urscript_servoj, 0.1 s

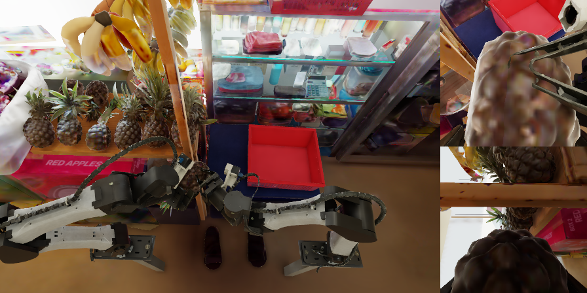R joints 80 103 54 47 36 90, 185 100 860, 72 69 -2, 0 -2 -100, 78. L joints -68 58 60 -52 -18 -23, 151 136 864, 52 -45 -73, -63 -77 3, 92. Camera -154 16 1555, 55 2 -84, 3 -100 0
servoj([1.3909, 1.7926, 0.9471, 0.8206, 0.6265, 1.5685]) # right
rq_move(42) # right
servoj([-1.1905, 1.0158, 1.0463, -0.9032, -0.3171, -0.3961]) # left
rq_move(2) # left

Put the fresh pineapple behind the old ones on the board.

servoj([1.3887, 1.7925, 0.9435, 0.8220, 0.6189, 1.5685]) # right
rq_move(153) # right
servoj([-1.1571, 1.0231, 1.0253, -0.8447, -0.2750, -0.3668]) # left
rq_move(0) # left
